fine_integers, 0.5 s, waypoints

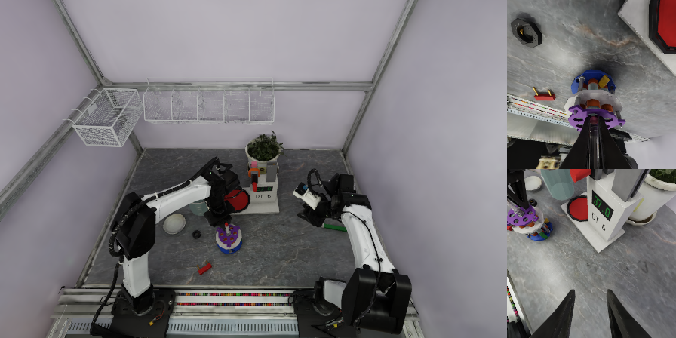R 269 -248 171, 38 53 -76, 82 -58 1, 44. L 238 44 103, -21 -15 -97, 58 -81 0, 9. Camera -132 -64 886, 64 0 -77, 0 -100 0
26946,-24754,17142,-23813,-12378,-8939,4373,23826,4363,10262,28934,9324,-3829,940

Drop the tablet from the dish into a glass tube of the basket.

26962,-24757,17148,-23813,-12378,-8939,4248,24036,4596,10264,28885,9462,-3828,352
